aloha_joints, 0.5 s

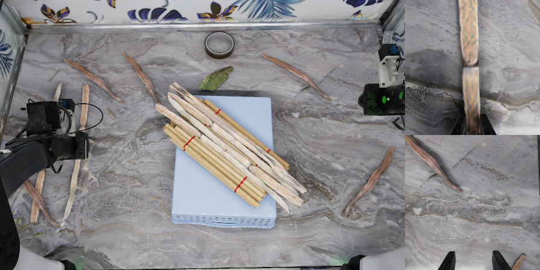R joints -13 94 77 -45 -6 -12, 400 -383 154, 47 0 -88, 0 -100 0, 37. L joints 7 97 47 -15 4 7, 358 342 16, 43 -1 -91, -1 -100 0, 15. Camera 11 12 838, 41 0 -91, -1 -100 -1
[0.130, 1.692, 0.828, -0.254, 0.064, 0.127, 0.16, -0.234, 1.643, 1.347, -0.778, -0.106, -0.210, 0.39]

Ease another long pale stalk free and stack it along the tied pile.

[0.133, 1.604, 0.816, -0.362, 0.058, 0.142, 0.00, -0.234, 1.643, 1.347, -0.778, -0.106, -0.210, 0.39]
